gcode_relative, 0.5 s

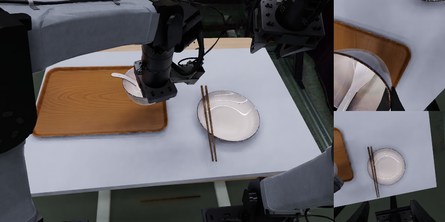R 270 -261 271, 27 -5 -96, -18 -98 0, 59. L 282 -30 122, 18 4 -98, -94 -28 -19, 4. Camera -84 -5 564, 59 -10 -80, -10 -99 5

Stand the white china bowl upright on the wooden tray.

T1 G91 G1 X-25.8 Y27.7 Z-49.0 A0.8 B3.6 C1.5 S47.6
T2 G91 G1 X34.2 Y32.0 Z-14.8 A-0.1 B0.1 C10.6 S0.4
